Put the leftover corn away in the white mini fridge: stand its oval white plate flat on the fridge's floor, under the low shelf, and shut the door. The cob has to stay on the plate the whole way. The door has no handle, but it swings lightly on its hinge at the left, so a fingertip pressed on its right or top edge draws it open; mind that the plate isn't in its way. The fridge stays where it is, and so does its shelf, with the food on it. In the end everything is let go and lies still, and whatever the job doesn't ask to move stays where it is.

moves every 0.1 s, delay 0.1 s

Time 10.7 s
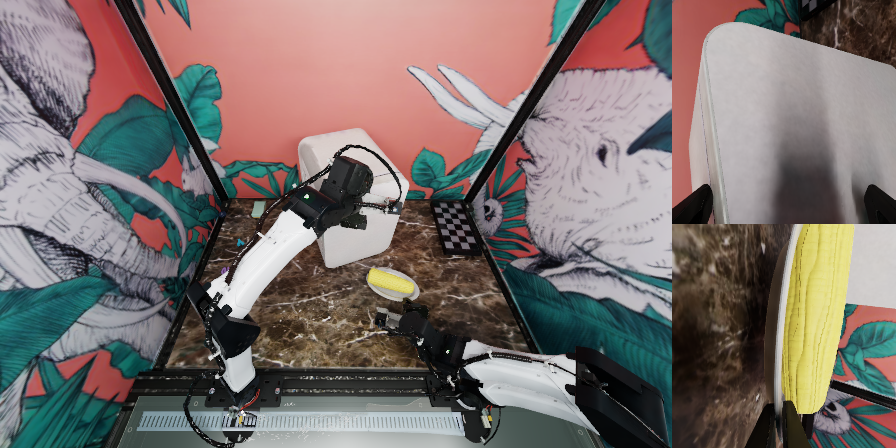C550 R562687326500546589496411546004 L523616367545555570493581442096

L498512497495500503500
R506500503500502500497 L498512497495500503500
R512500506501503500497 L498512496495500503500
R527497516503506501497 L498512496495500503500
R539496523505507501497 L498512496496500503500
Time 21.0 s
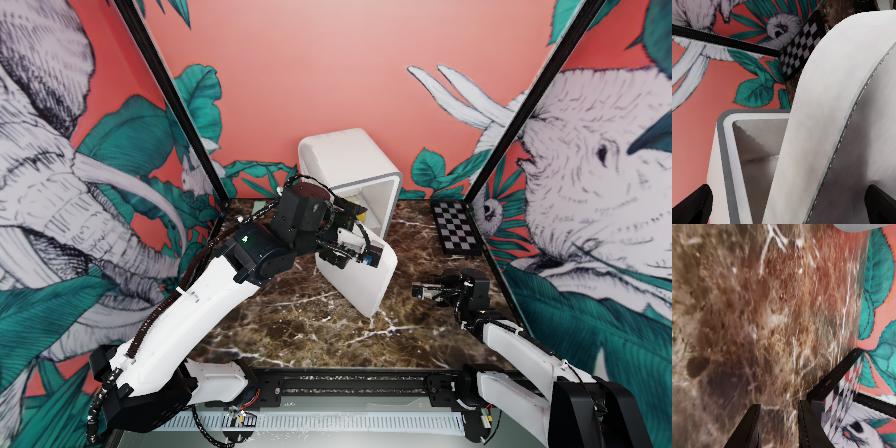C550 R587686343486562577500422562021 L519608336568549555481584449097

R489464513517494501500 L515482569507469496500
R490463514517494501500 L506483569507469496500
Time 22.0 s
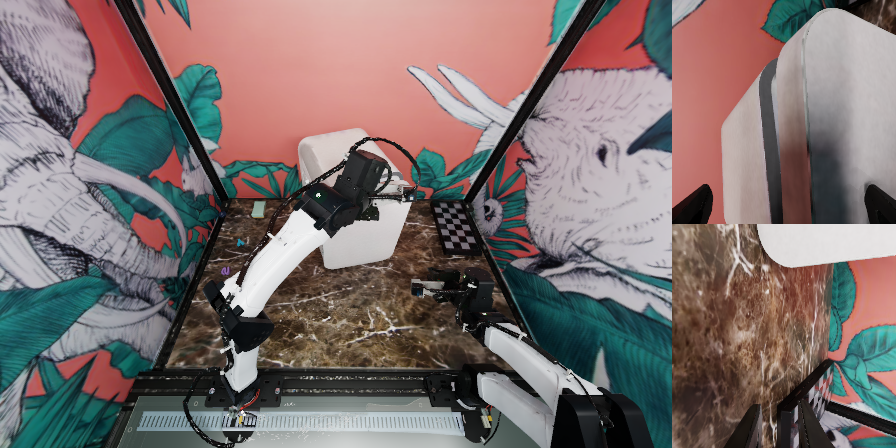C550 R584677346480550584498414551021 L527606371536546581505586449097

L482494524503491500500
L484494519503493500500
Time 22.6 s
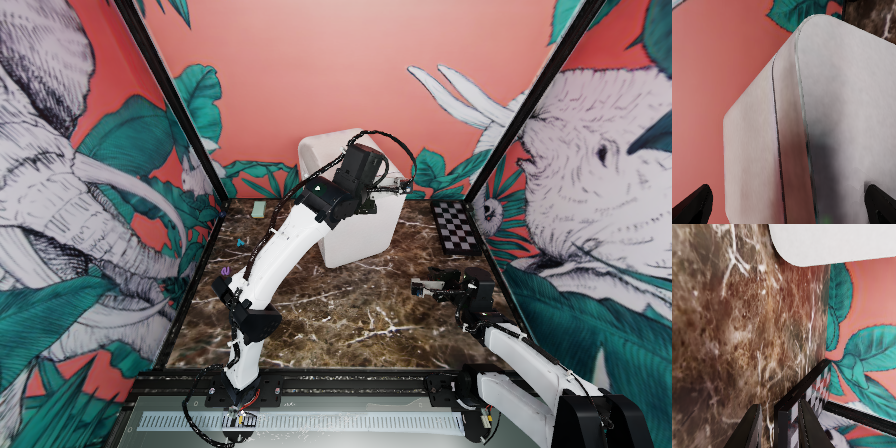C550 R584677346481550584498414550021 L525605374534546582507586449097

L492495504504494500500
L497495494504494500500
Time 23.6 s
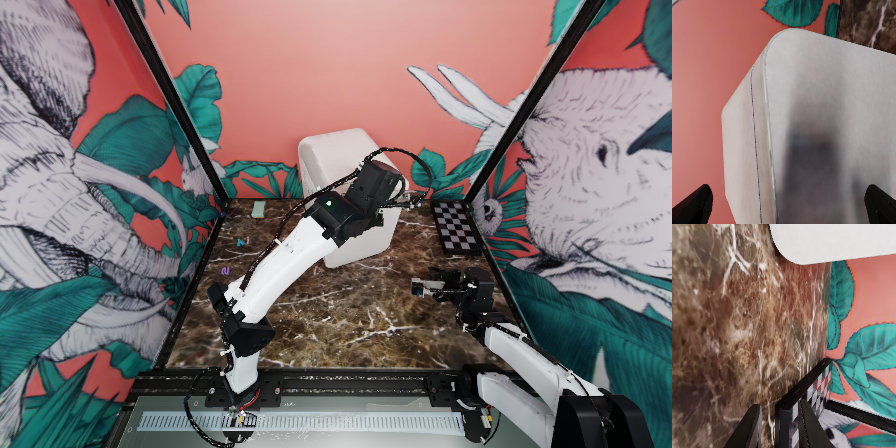C550 R584677346481550584498414551021 L527607365526545585507587452097

L503489491501502496500
L503489491501502496500
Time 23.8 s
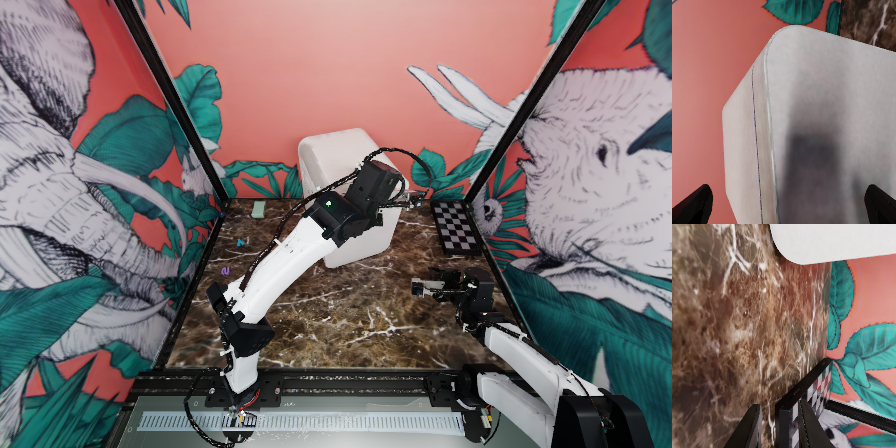C550 R584677346481550584498414551021 L527607365526545585508587452097

L502489492501502497500
L502490493501502497500
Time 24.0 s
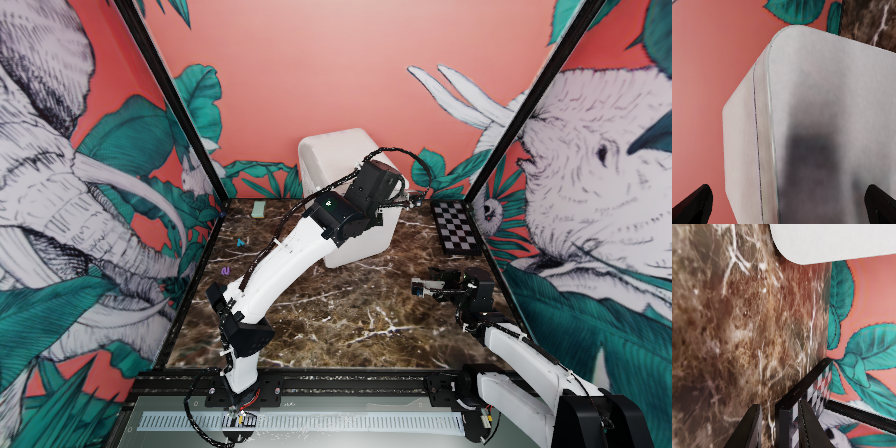C550 R584677346481550584498414551021 L527606365526545586508587452097

L503493494
L503496496
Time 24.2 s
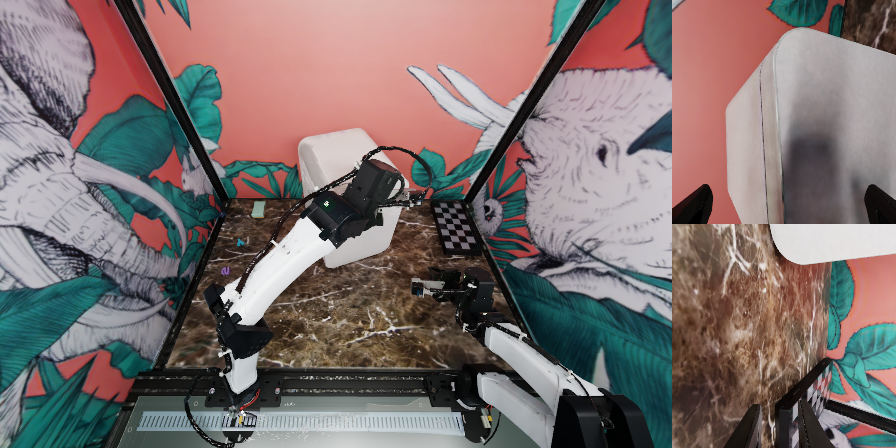C550 R584677346481550584498414551021 L527605364527544586509588453097

L502499499
hold
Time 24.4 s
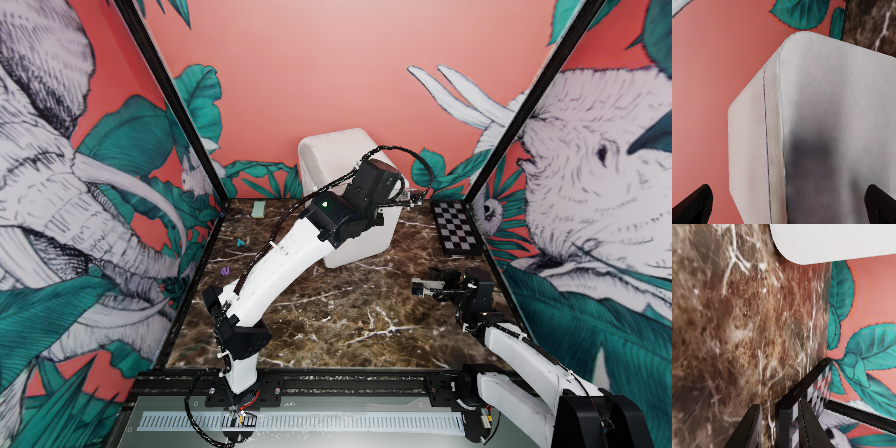C550 R584677346481550584498414551021 L527604364528543586510588453097

hold
hold
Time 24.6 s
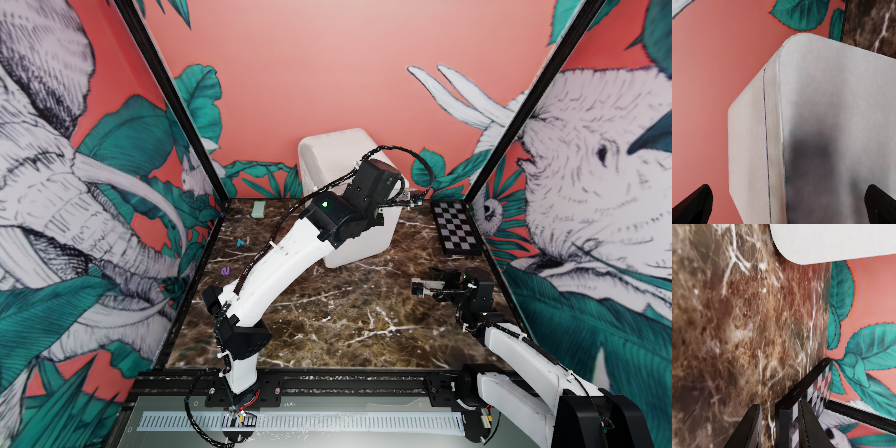C550 R584677346481550584498414551021 L527604364528543586510588453097

hold
hold
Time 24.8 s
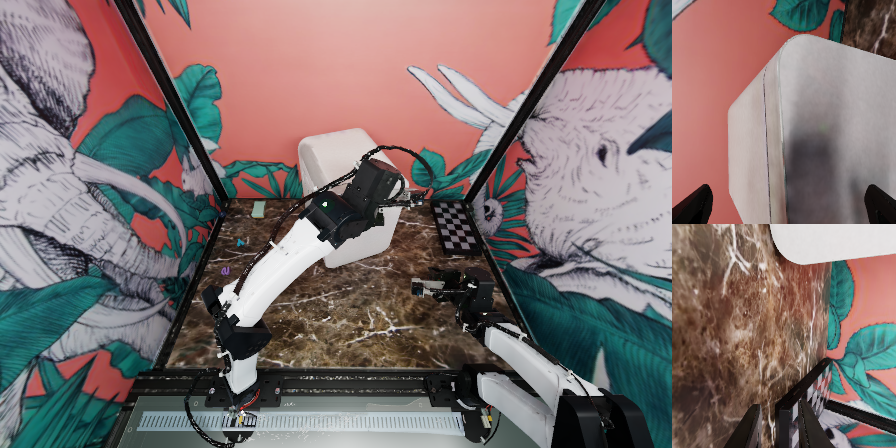C550 R584677346481550584498414551021 L527604364529543586510588453097

hold
hold
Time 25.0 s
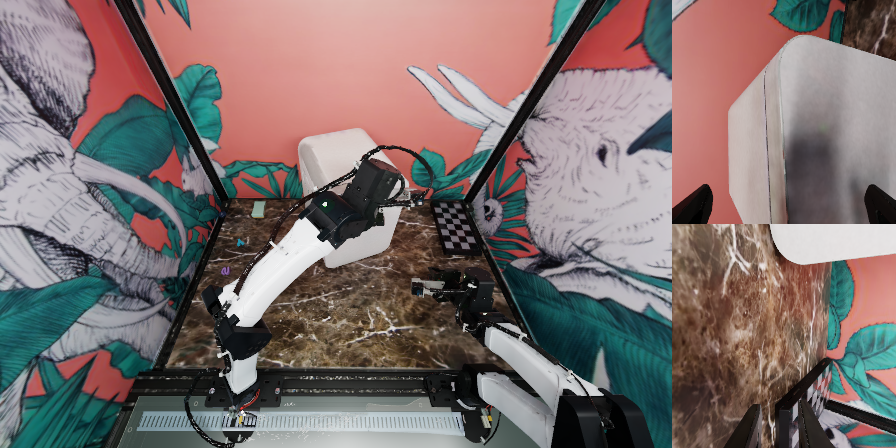C550 R584677346481550584498414551021 L527604364529543586510588453097

hold
hold
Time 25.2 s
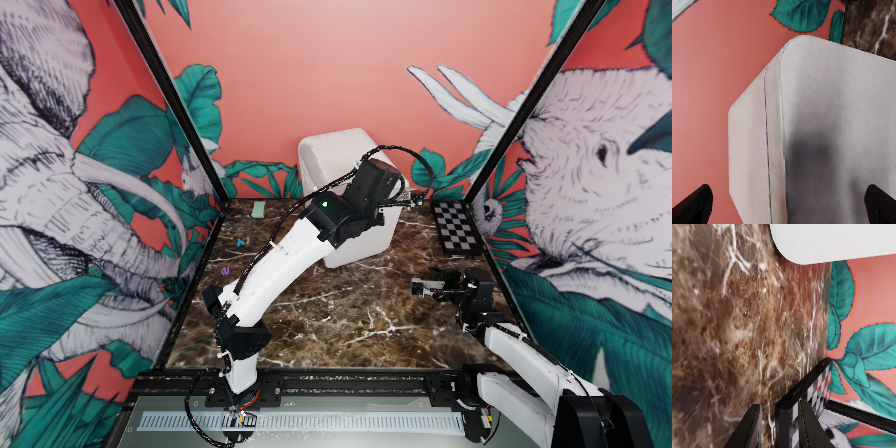C550 R584677346481550584498414551021 L527604364529543586510588453097

hold
hold
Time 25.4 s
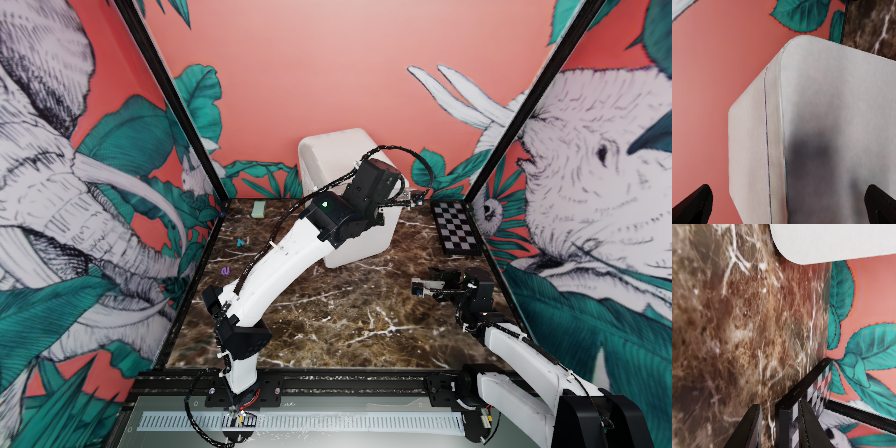C550 R584677346481550584498414551021 L527604364529543586510588453097

hold
hold
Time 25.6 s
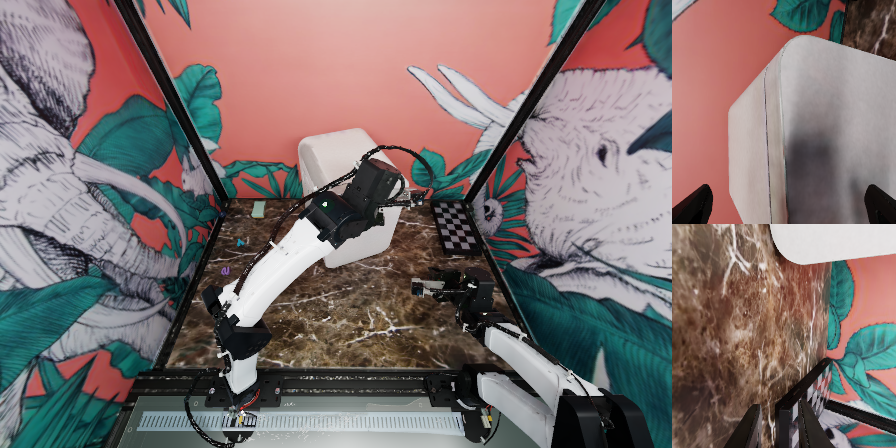C550 R584677346481550584498414551021 L527604364529543586510588453097

hold
hold
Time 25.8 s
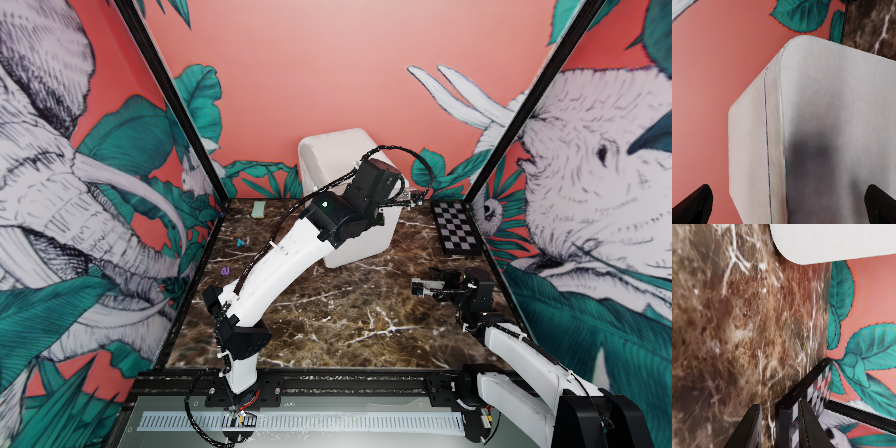C550 R584677346481550584498414551021 L527604364529543586510588453097

done
